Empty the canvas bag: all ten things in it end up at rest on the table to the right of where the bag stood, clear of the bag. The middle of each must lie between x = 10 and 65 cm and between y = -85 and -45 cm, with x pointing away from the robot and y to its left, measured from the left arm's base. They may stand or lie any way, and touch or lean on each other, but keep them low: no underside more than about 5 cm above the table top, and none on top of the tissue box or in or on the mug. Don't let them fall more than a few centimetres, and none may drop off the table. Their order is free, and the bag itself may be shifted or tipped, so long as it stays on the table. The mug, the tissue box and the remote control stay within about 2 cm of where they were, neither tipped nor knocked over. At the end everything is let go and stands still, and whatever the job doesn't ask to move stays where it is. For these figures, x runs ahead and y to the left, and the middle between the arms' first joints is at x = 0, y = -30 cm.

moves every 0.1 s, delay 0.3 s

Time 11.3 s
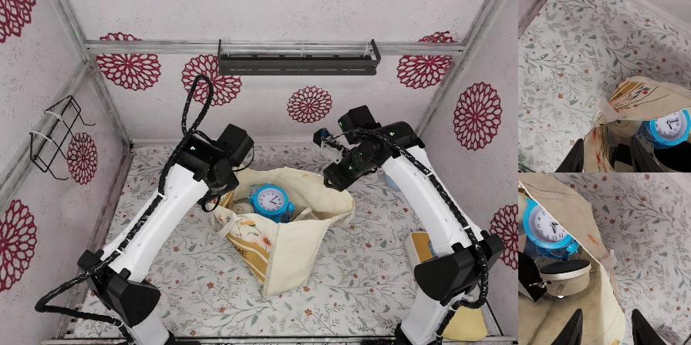C550 R546656377479592533574493567046 L468651364479586546582490556045

R493495509503495504500 L507499499505490491500
R494494508503498505500 L509500499504493492500
R494494507502499505500 L510500498504495493500
R494495507502500505500 L510500498503496493500
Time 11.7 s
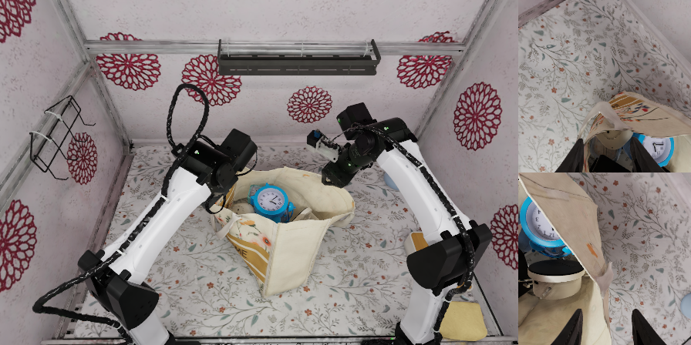C550 R545658381476592531563490577046 L467651365474583549567479572045

R496495507501500504500 L509500499503497494500
R497498505501500503500 L508500499502498494500
R498500503 L508500499501499495500
R499502500 L508500499500500496500
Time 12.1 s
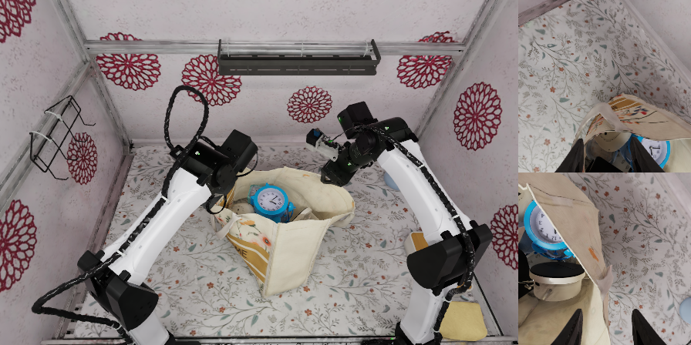C550 R544657382473591532562491578046 L466650365473582550563476574045

R500503499 L508501499500501497500
R501503499 L508501499499502497500
R501503499 L507501499499502497500
R501503499
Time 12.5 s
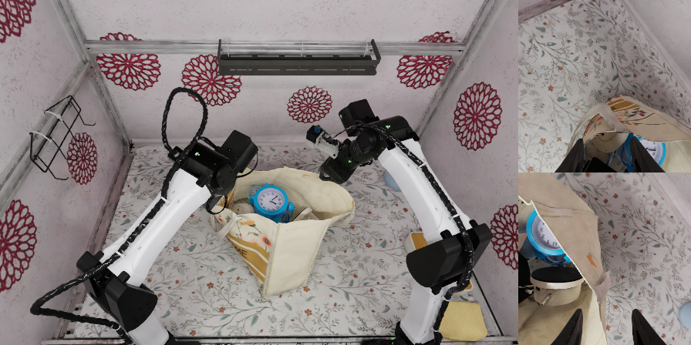C550 R543656383471590533562491578046 L466650365473582551560473575045

R501503499 L491497503501499504500
R501503499 L488496503502498505500
L489496503502498505500
L490495502502499505500
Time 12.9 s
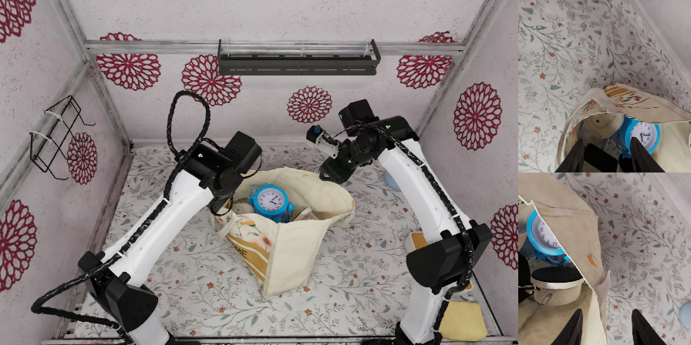C550 R543656383471590533562491578046 L472652363481585549561471574045

L491496502502499504500
L493497501501499503500
L496498500
L498498499
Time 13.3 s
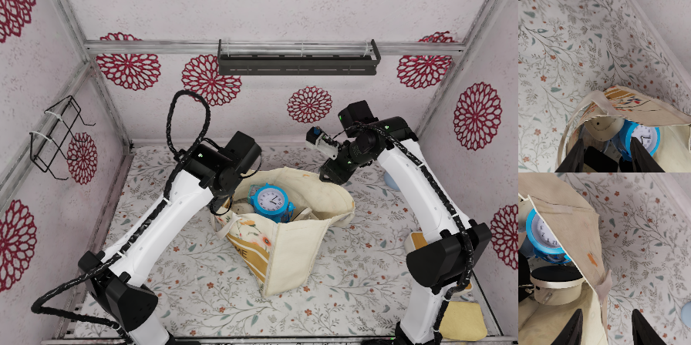C550 R543657383471590532562492578046 L471651364479584550561471574045

hold
hold
hold
hold
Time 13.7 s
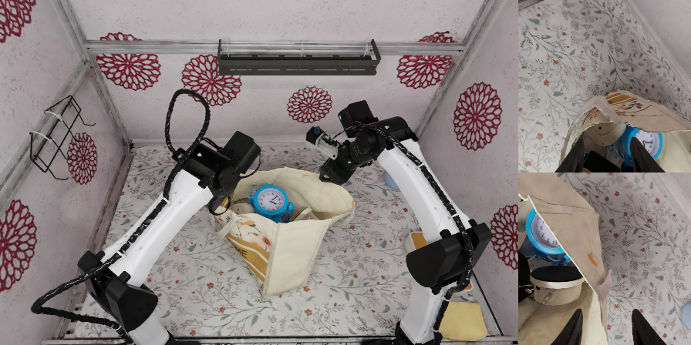C550 R543657383471590532562492578046 L469651364476583551561472574045

hold
hold
hold
hold
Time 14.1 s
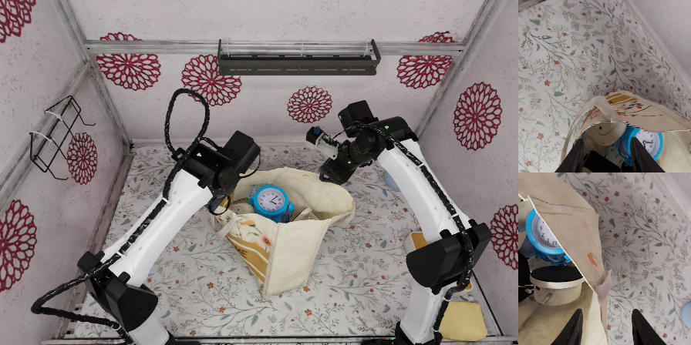C550 R543657383471590532562492578046 L469651364476583551561472574045

R500499499500493500500 L505501482502497496500
R499499499499487499500 L510501465504494492500
R497512499499487499500 L506514468501494495500
R495526500499490500500 L501525477497495498500
R494535498498494500500 L496540486491495502500
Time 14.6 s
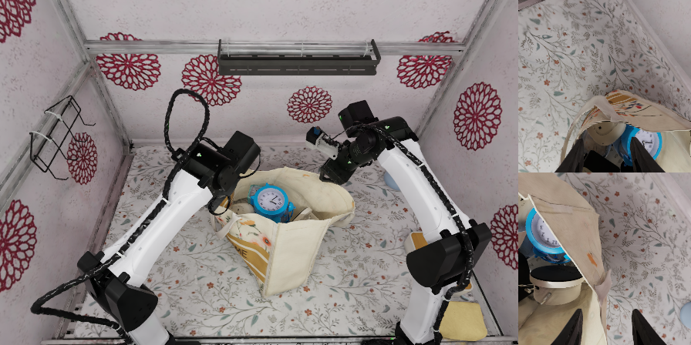C550 R544657383471590532560491579046 L470651363476582552560471575045

R494528500501496502500 L496550488487497505500
R493504503506497503492 L496546484484499505492
R493488504508497504492 L497543480482500504492
R493480503507498504460 L498542478480501504460
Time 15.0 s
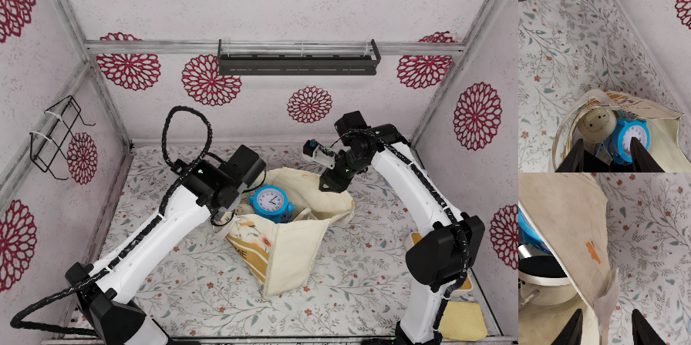C550 R544670382472593523554495584046 L471650361477577560555459573045

R495482500505498504461 L499541478480501504463
R495485498504498503483 L500534481483501503484
R493486493500500506492 L499526483486501502500
R493486492500501506492 L499526483486501503500
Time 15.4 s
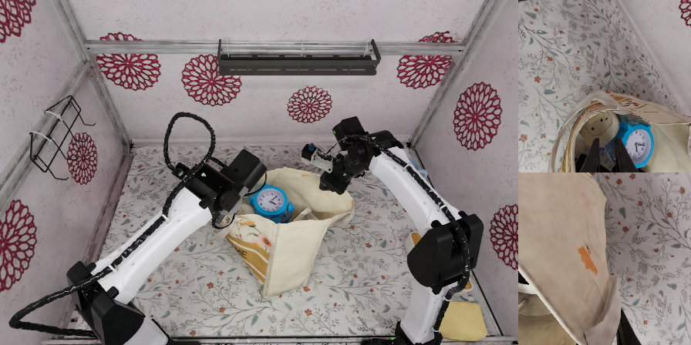C550 R544672384472592526552491585013 L471654361475577558554461574008

R493486492499501506492 L499526483486501503500
R493486493499501506492 L499526483486501503500
R494487493499501506492 L498526484486502503500
R494485493500501506492 L498523483486502503500
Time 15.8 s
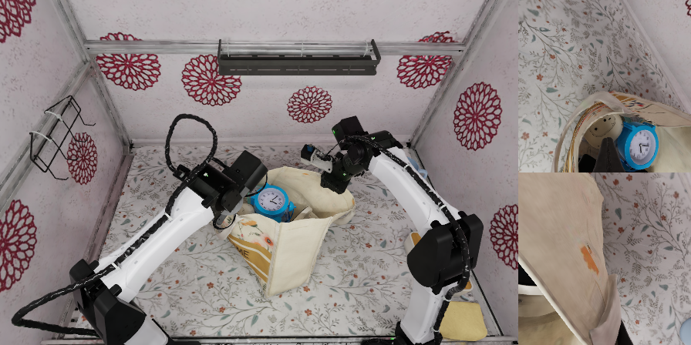C550 R544672385474592528551488586008 L471655361475578557554462575000

R494483494500501506492 L499521483486502503500
R494477495500501506493 L499515483486502503500
R494471495500501506493 L499508484487502503500
R494467496500501507492 L499503484488502502500
R492469497500501508492 L498499486490501502500
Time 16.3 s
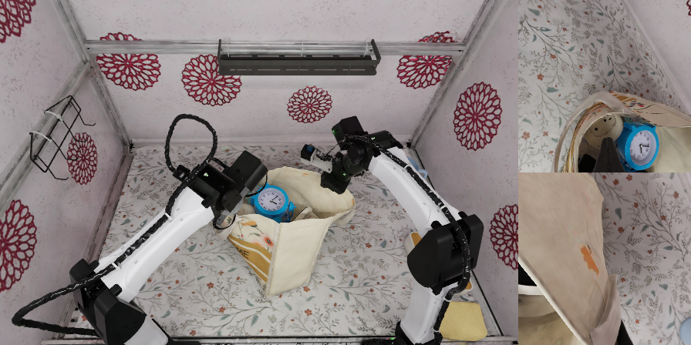C550 R544672385474592528551488585008 L471655361475579557554463576000

R488474501500500510492 L496499488492501503500
R485476505502499511492 L495499489494501503500
R482479510503499512492 L496499491495500502500
R480480513504499513492 L496498492496500502500
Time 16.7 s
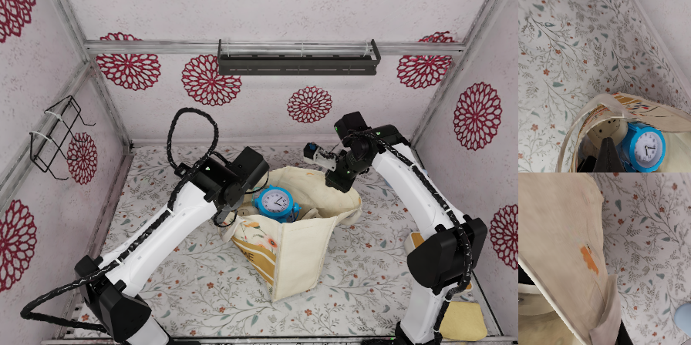C550 R547667381479594526551488585008 L472654359476582551554468577000

R480483511505502514492 L495500497496504502500
R481486507506505514492 L495503501497507502500
R484486498507513514492 L494503510498514501500
R487486488507519513492 L493503518498520501500
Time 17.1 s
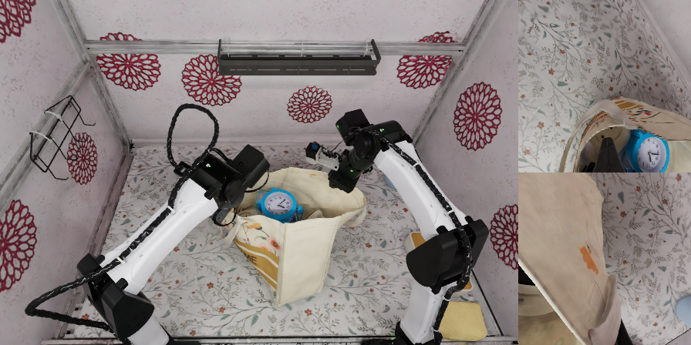C550 R548665379481595524551489585008 L472654358475583549555470578000

R491484478507529512492 L496500529499529500500
R494482472508536511492 L503498538500537500500
R495481467510543509492 L512498549501544500500
R497480467511547507492 L521497558503549500500
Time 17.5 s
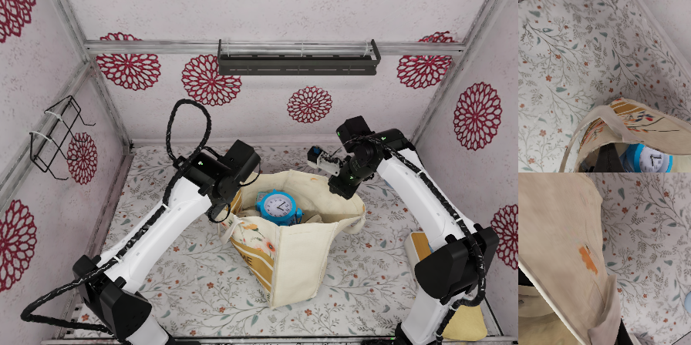C550 R548666373482595525560490579008 L469655362479585549564473572000

R495480472513550505492 L531497565504551500500
R493481477514552504492 L539495569506552500500
R492481487515550503493 L541494563507547499500
R492482495516547503493 L539493555508543499500
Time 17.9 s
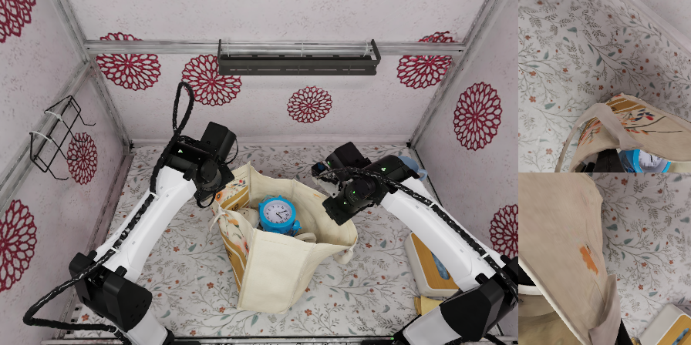C550 R546666354492595529584491553008 L470656374500588548586475545000

R494483505517538502494 L530495541508533499500
R494486514517529501494 L520498533508525500500
R495494522517520501494 L507505523508514501500
R496500527517515502494 L500513519507508501500
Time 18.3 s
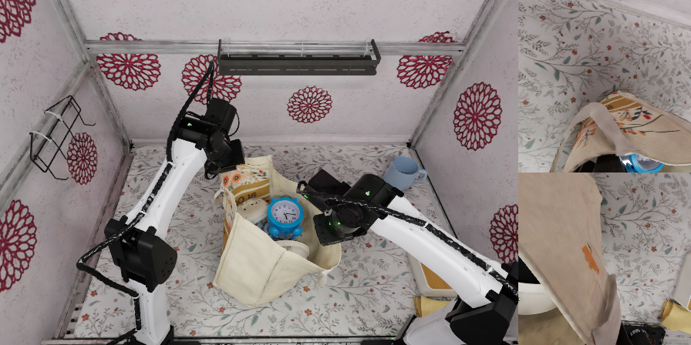C550 R543665340507595529598488515007 L483657390524588541596472504000

R498506530517512502494 L496520517506504501500
R498512531516511502494 L495526518505501501500
R497509531515511503540 L495523520505500502540
R495504530514511503540 L494520521504499502540
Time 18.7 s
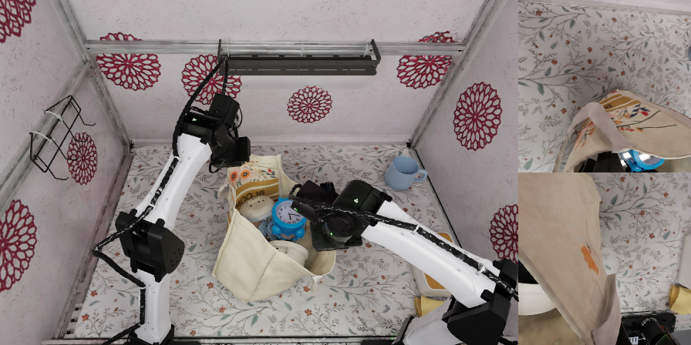C550 R543666337513595530599486503006 L488657392533586539595470487000

R499502529513507499526 L495512524506499502533
R504507525510501491500 L497517523504498501511
R507511524508499487500 L498517523503497500507
R509512523508498485500 L498517522502495500500
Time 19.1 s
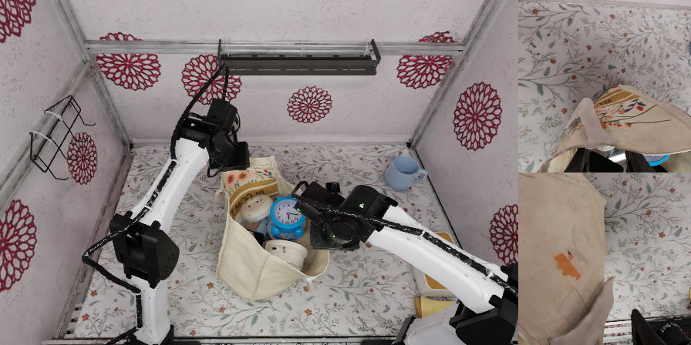C550 R541666338504594534600498492045 L487659391533586539594471484036

R510512522507497484500 L497517522502495500500
R511510519507497485500 L497517522502495500500
R508489510506491488500 L489503513501497503500
R504470502504485491500 L481490505499499506500
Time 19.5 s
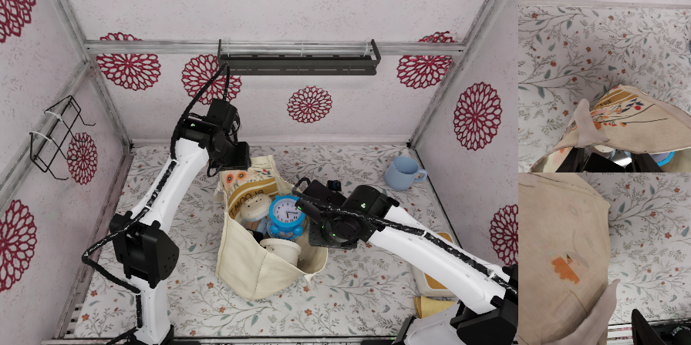C550 R539667340503594535599501489045 L487659391534586539594472482044

R493456496505479499500 L480470507509509509500
R484448491505475507500 L480451510520518512500
R480453484505472513507 L484451507528528516496
R474453480506469519507 L489457505532535519500
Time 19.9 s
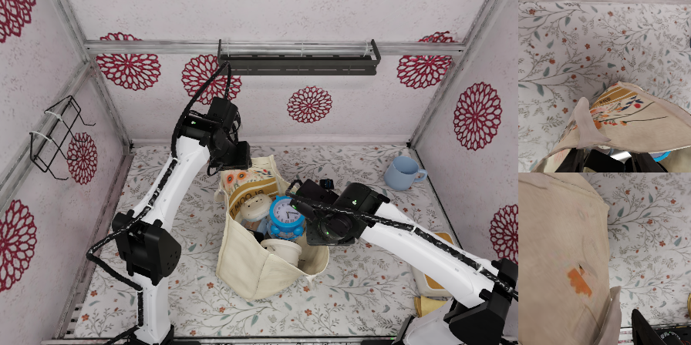C550 R539666342505593537600495499045 L487658390533587536594472480045

R482464483506477515500 L495473502523527515500
R488474490506485509500 L501474501518519508500
R492484497505492504500 L502473503515510503500
R494489500504496502500 L502474503513505500500
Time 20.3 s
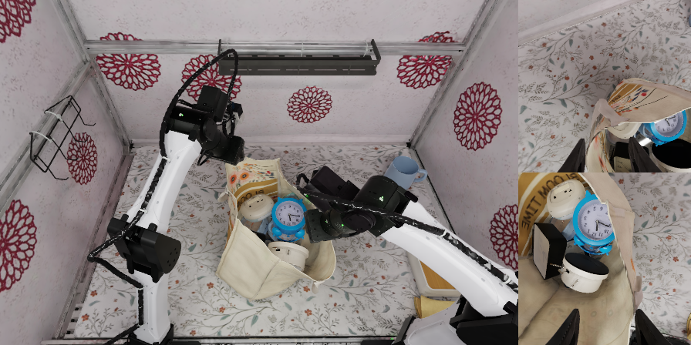C550 R533654339484592537597507523051 L483650390531585542588490454042

R496489500504498502500 L503474503511503498500
R497489501505499502500 L503474503511502497500
R498491501504499501500 L504476503510501497500
R500494502503500501500 L504482504508501497500
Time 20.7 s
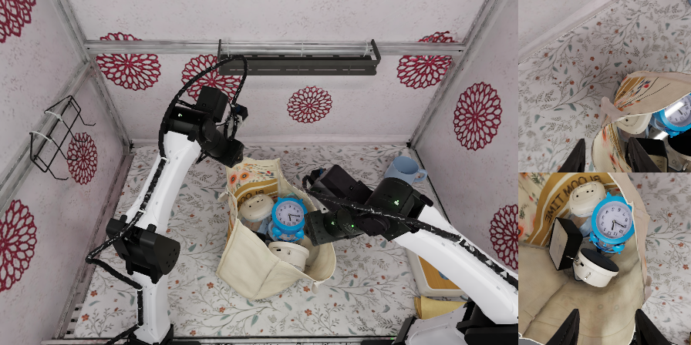C550 R531652337477590536594512532052 L482650390530585542583499444042

R502495502 L503491503504500498500
R502497502 L502501503
R503498501 L501506502
R502498501 L501506501
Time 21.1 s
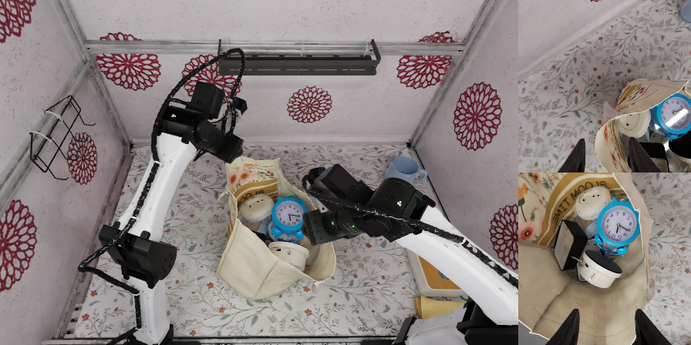C550 R530650337475589537593513534052 L482643390533580550582502443042

R502498500 L501506501
L501505501
L501504501
L501504501
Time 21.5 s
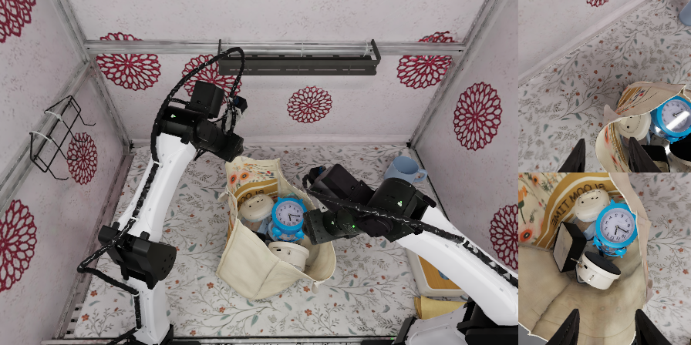C550 R530649337475589538594512533052 L483642391533580551582502443042

L501504501
L500504501
L500503500
hold
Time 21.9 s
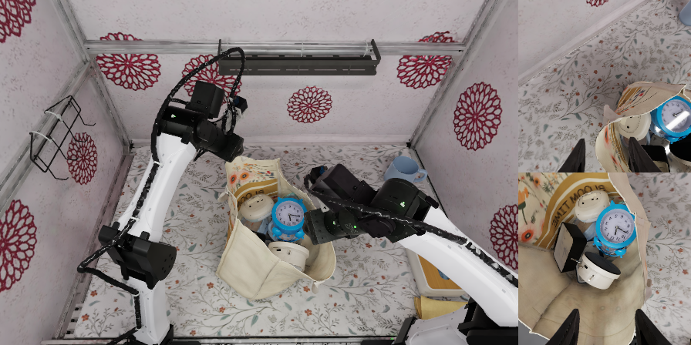C550 R530649337475589539593512533052 L483642391533580550582502442042

hold
hold
R494498494500493504500 L501497493505511506500
R489494487501486509500 L503494487510521512500
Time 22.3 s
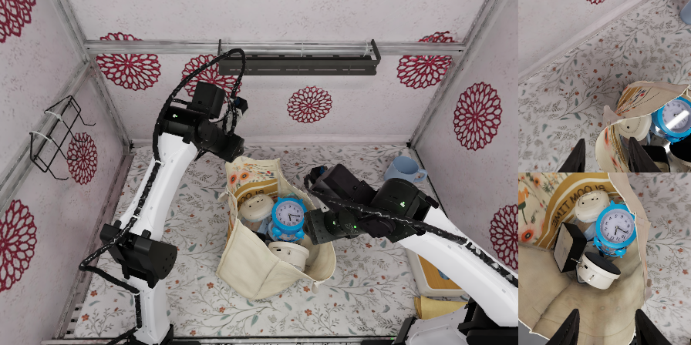C550 R530649337475589539593512533052 L483643391533580550582502443042

R490502484500484509500 L503495483510523513500
R494512482497485507500 L502489481511521511500
R494514488497489504500 L500484486510515507500
R493511495497493502500 L499484491508509503500
R493506499498496501500 L499487496506505501500
